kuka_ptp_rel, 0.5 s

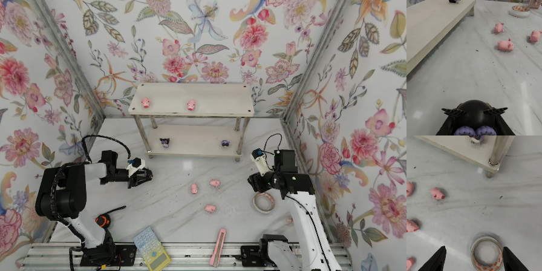R joints -3 56 53 -56 -15 -23, 245 -271 173, 51 24 -83, 42 -91 0, 65. L joints 8 101 46 -22 63 74, 314 198 61, 23 -87 -44, -97 -26 1, 40. Camera -125 -57 876, 64 0 -77, 0 -100 0

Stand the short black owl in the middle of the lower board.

R: GRIP(66.1)
L: PTP_REL {A1 0.00, A2 0.44, A3 -0.14, A4 0.38, A5 0.22, A6 -0.02}
L: GRIP(35.3)
